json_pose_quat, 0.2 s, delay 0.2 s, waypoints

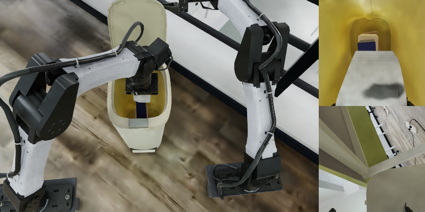R 550 -83 614, 8 99 -11, -40 -7 -91, 60. L 325 -10 405, 22 -2 -98, -8 -100 0, 60. Camera -75 1 1088, 44 -9 -89, -10 -99 5
{"right": {"position": [0.550, -0.083, 0.614], "rotation": [0.659, -0.722, 0.178, 0.110], "gripper": 0.060}, "left": {"position": [0.325, -0.010, 0.405], "rotation": [0.004, 0.993, -0.040, 0.109], "gripper": 0.060}}

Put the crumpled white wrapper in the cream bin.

{"right": {"rotation": [0.657, -0.724, 0.175, 0.113], "gripper": 0.061}, "left": {"position": [0.320, -0.002, 0.324], "rotation": [-0.018, 0.996, -0.038, 0.084], "gripper": 0.045}}
